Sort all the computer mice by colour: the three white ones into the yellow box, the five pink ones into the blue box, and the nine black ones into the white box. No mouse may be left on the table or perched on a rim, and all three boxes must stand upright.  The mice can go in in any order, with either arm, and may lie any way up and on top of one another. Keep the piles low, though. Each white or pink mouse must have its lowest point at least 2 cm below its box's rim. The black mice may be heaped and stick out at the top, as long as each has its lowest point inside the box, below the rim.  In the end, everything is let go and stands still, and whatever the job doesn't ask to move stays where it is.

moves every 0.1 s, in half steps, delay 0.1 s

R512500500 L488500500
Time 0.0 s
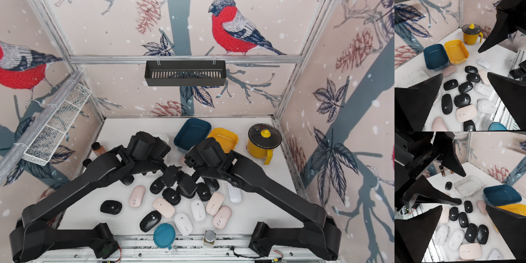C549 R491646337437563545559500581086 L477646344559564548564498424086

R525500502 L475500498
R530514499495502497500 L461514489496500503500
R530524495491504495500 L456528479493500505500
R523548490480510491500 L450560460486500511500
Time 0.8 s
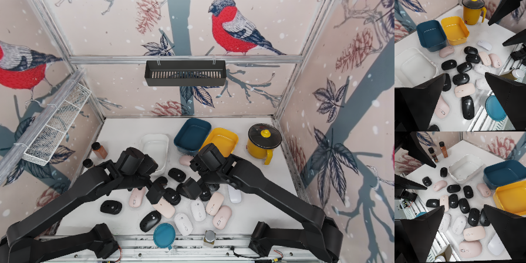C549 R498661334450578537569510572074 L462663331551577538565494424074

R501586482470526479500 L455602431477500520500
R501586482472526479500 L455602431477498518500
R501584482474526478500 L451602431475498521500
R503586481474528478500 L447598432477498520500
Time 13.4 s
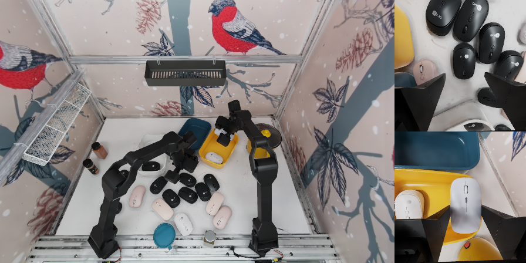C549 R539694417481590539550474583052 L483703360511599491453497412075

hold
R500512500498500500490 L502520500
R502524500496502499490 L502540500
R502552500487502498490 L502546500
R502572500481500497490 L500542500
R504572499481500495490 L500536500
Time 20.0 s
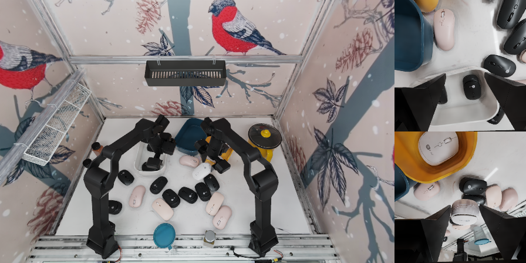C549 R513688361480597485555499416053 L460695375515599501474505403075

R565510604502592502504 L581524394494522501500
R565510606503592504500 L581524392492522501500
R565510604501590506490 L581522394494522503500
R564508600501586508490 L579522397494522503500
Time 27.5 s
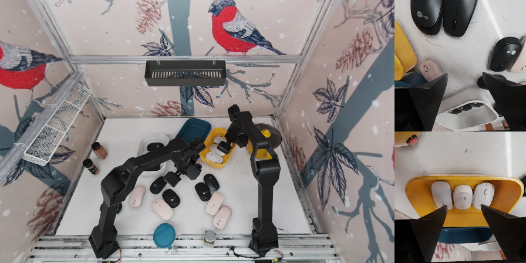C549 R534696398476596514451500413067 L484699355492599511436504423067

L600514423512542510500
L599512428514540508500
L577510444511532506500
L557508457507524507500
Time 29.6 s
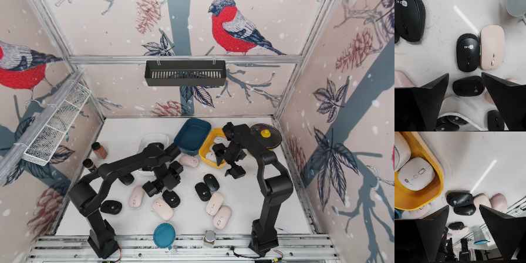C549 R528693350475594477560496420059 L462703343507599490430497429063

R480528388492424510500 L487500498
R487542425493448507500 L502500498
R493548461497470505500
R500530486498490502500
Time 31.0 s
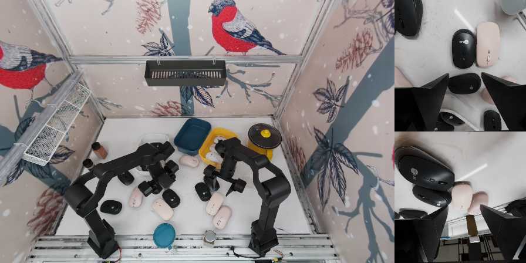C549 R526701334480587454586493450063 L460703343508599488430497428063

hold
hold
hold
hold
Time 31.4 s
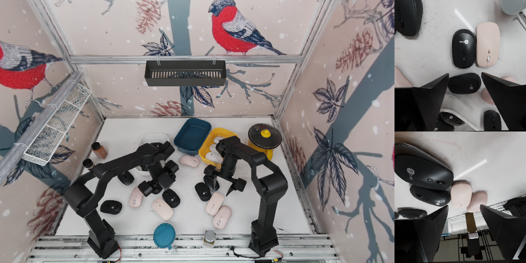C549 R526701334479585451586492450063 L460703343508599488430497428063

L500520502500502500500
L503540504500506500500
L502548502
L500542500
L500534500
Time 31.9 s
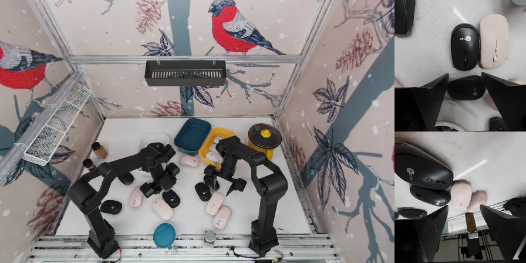C549 R526701334479585451586492450063 L460710343508599488428498430063

L500532500
L500524500
L498518498
L505508493
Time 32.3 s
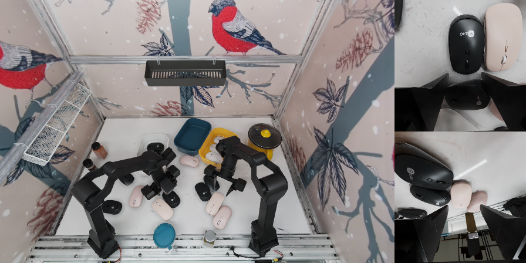C549 R526701334479585451586492450063 L460715343508599488428498430063

L510504488
L515502483
L519502480
L512500488
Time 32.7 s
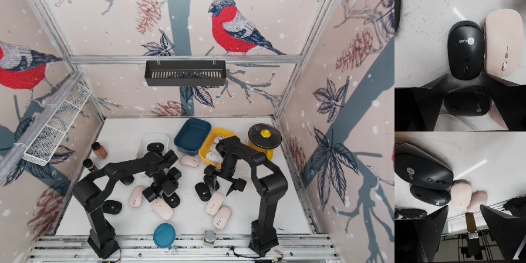C549 R526701334479585451586492450063 L462716341508599488428497430063

L503500495
L498500500500498500484
L500500498500500500484
L500480498500500500493
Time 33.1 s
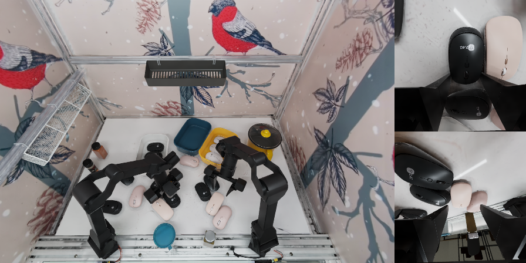C549 R526701334479585451586492450063 L464716340508599488429497430053

L500460500500500500494
L495420515502506500494
L490390526506512501504
L477392565514528502500
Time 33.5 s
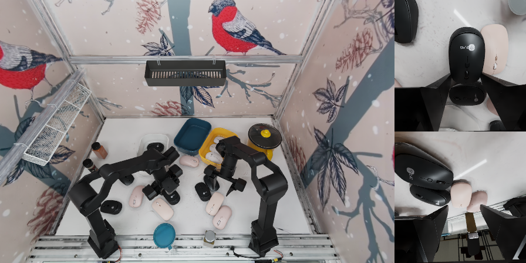C549 R526701334479585451586492450063 L463705342508599489427498432052

L464412594519544505500
L454452622520556511500
L452482630519562515500
L450502633517562517500
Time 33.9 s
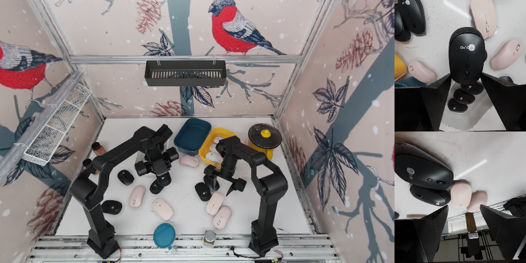C549 R526701334479585451586492450063 L456690361502600498409501458052

L450504633516560520500
L461506604509548517500
L471504578505536515500
L487502539503518508500
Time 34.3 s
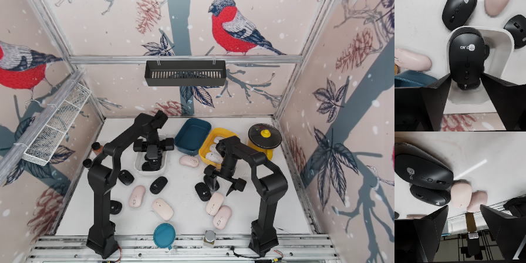C549 R526701334479585451586492450063 L447692385492599508400492497052

L496500513500506502500
hold
hold
hold
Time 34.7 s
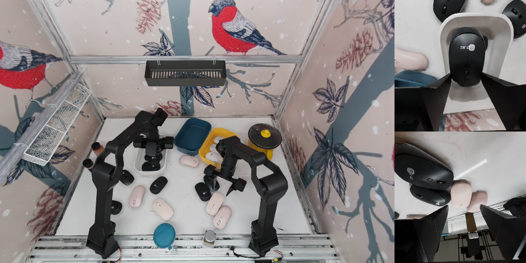C549 R526701334479585451586492450063 L447692387490599508400490500052

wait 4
R500520500 L500514500496500501500
R500540498 L502528500492500503500
R501542496 L500546500489500506500
R500532500 L500558500485500507500
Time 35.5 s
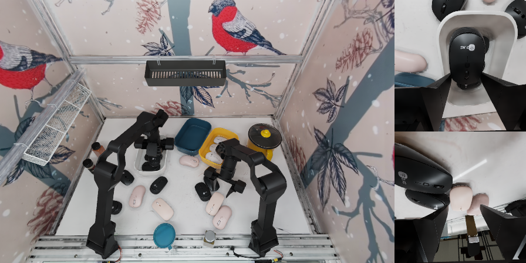C549 R526706334479585451586492450063 L447696387489599505401489500052

R500524500 L500544500489500504500
R500524500 L500524498
R500522500 L500508500500500500515
R500520500 L498504498500500500515
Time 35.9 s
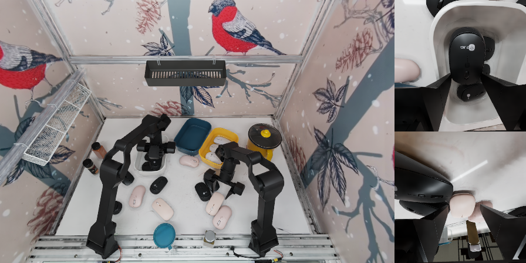C549 R526711334479585451586492450063 L447704386487599499401487500054

R500516500 L500484502508500497511
R500512500 L500472500511502496500
R497506494 L476442488507488495500
R496504490 L453418474501474494500
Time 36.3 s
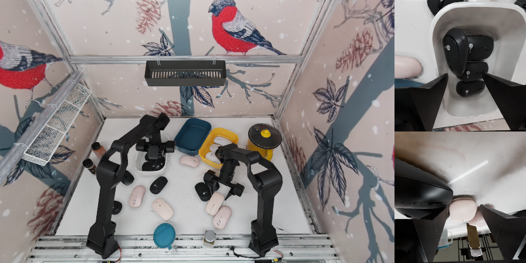C549 R526713333479585451586493450063 L446700387489599504401489499066

R497502492 L419442453490452492509
R499502496 L394478441482436489509
R500500500498500500480 L383510435483430487500
R500500498498500500480 L380520432488428488500
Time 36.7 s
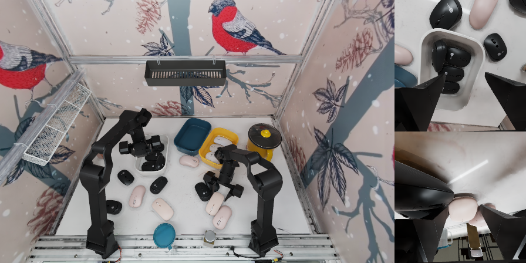C549 R526713333479585451586493450058 L429691378495600493406493466076

R500482500500500500489 L387536433492432489500
R502464498500500498491 L390546440494434487500
R497422507502504498491 L424554459496456490500
R492394514502508498491 L458554479499474494500
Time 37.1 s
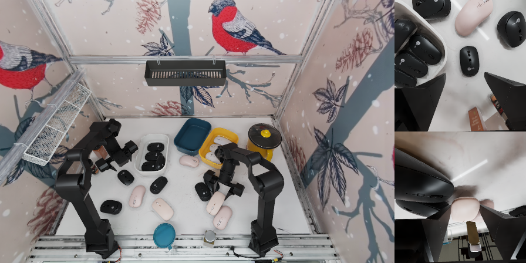C549 R526708333479585451586492450052 L407698366507599488431496428074

R483384540508522497490 L486532492500492498500
R472390560511536496490 L495510497
R458418587515552493490
R453444604515562493490
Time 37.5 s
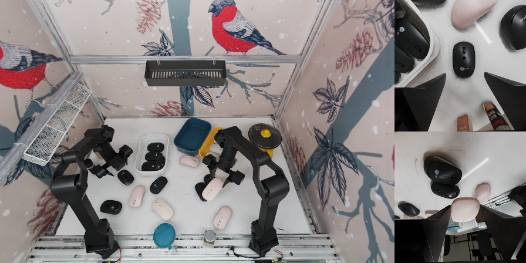C549 R521687341474588460575492435052 L403703364510599489436498423074

R447478617515568495490
R446496619514570500490
R445512617513570504490
R447520617513570506490
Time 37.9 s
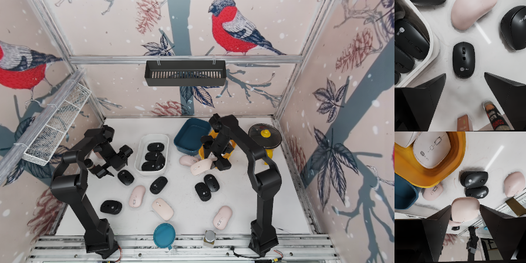C549 R510684363464592483537498407052 L403703364510599489436498423074

R447524617510568508490
R448522619508568513490
R449522615507566519490
R451524612508564521490
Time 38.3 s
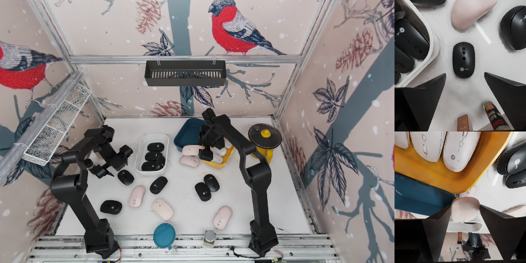C549 R499690386458590509490505401052 L403703364510599489436498423074

R461516588505552517490
R471512566504538513490
R484504533503518508490
R494500513501506504490
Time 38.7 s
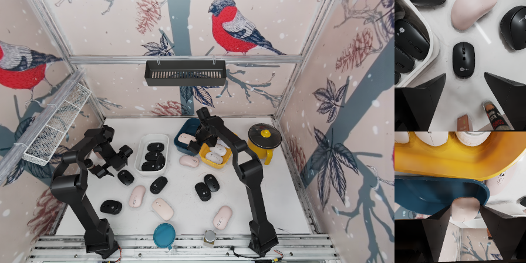C549 R492694402455585526458506409052 L403703364510599489436498423074

hold
hold
hold
hold
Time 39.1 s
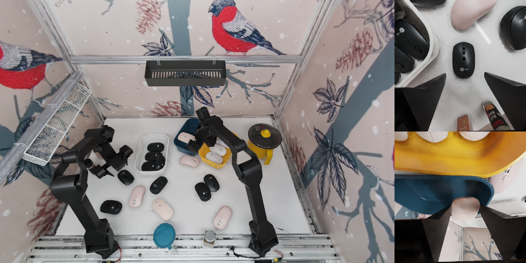C549 R491694403455585527457506410052 L403703364510599489436498423074

R502512502498500498490 L506520497
R502526500493500497490 L509540492
R502548500489500494490 L505546495
R500558500484500491490 L502540500
R500544500489500494490 L500534500
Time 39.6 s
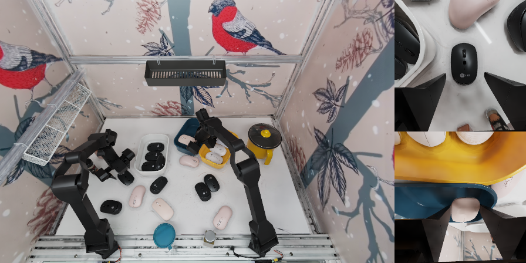C549 R492701404457587522457502410052 L404710363510599489436498423074

R500524500 L500532500
R500510500500500500514 L500524500
R500504500500500500513 L500518500
R500488500505500503509 L500508500498498500472
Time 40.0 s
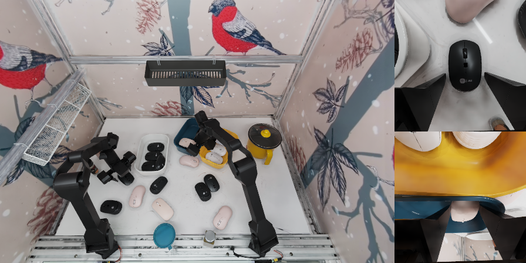C549 R492705404459589520457500410060 L404715363510599489436498423074

R500472500509500506500 L500502500498498500472
R511450470509490492500 L500480500500500500485
R526434441506478477500 L500462498500500500491
R540452406508464462500 L512422508504510499491
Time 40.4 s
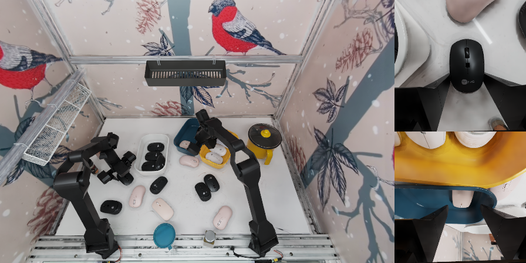C549 R493698400459588522461505408063 L404714363510599489437497423056

R552486381506454454500 L523394514504522499491
R555506373508450452511 L554404539511550496490
R557512372508448452511 L581432557515574495490
R557516372506448454506 L597470568519588495490
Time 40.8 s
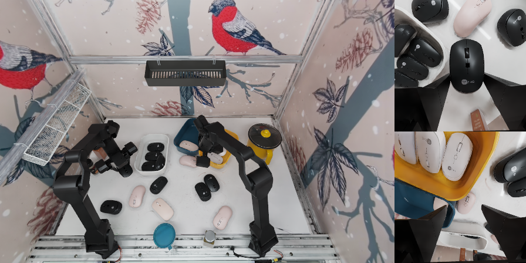C549 R503694377480597517496517401072 L412696368509599491420502440056

R557518372504448455500 L600490570521592492490
R557522372502446455500 L579502555515574493490
R557522372501446457500 L563502544513556496490
R557522374499446458500 L530502521506526499490
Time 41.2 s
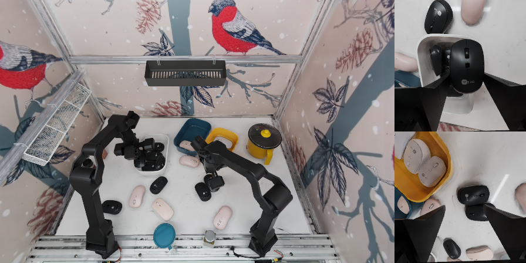C549 R514697351504598517538515409074 L429694380511599498401511493056

R555520375497446458500 L510500508502508500490
R555518375497448458500
R555518377497450458500
R544516403498460468500
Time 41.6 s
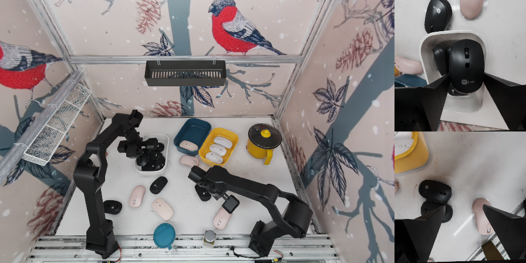C549 R526700326524595520571497430074 L432694381511599499401511501056

R532512429498470476500
R516506465500486488500
R508502488499496494500
hold
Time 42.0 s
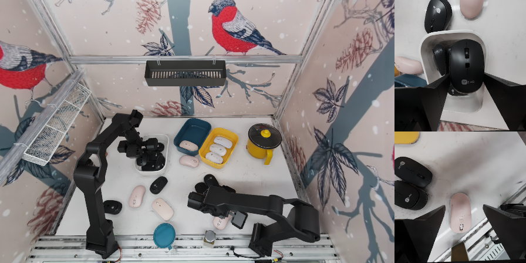C549 R531701314533591525581486443074 L432694381511599499401511501056

hold
hold
hold
R498504498494500499500 L502510500
R497508496487500498500 L500518502
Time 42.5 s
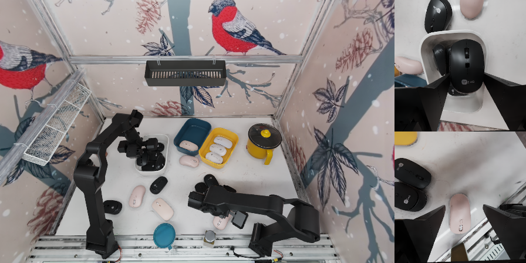C549 R532701314534591524580485442074 L432694381511599499401511501056

R495512497477502498500 L500534502
R493516495469502495500 L500542502
R493526497479500498500 L500536500
R498534498494500499500 L500524498
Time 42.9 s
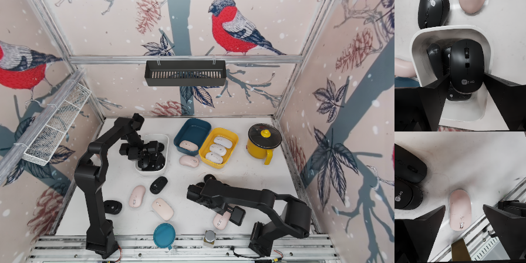C549 R530704313535593509580475445074 L432701381511599499401511501056

R502532498 L500510500502500500514
R500526500 L500504500500500500512
R502522502 L500480500500500500509
R502520502 L498462500
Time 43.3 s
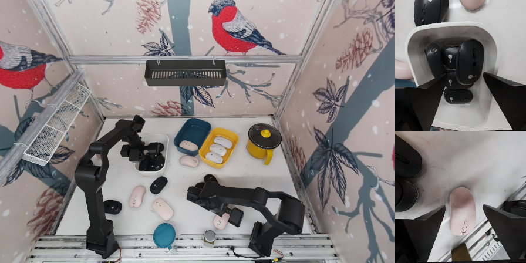C549 R530709313535593508580475445074 L432702382512599499401512501067

R500516500 L483444471496480499500
R500512500 L467436441491462497500
R500506500500500500471 L449466407485438497509
R502502500500500500471 L440498389481424495509
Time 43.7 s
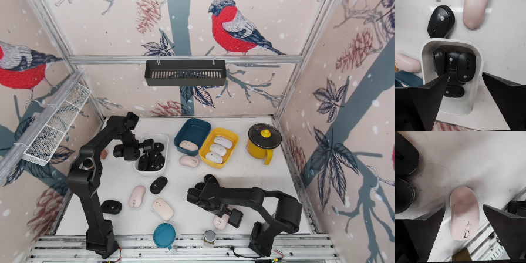C549 R530712313535593508580475445067 L427692374512599497402512483068

R502480500500500500485 L434524382479418496500
R502460502500500500492 L435528384479420498500
R496424513498494502492 L437532383479422498500
R494398523496490503492 L437534385481422495500
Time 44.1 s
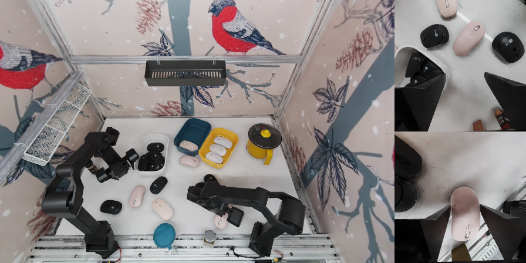C549 R530707314535593508580475445054 L414695351517598491427507432074

R487390553497478507490 L439534387483422495500
R481398576496468511490 L440534389485424495500
R475422602500456512490 L452526413489440496500
R469440615502448514490 L466520433491454495500
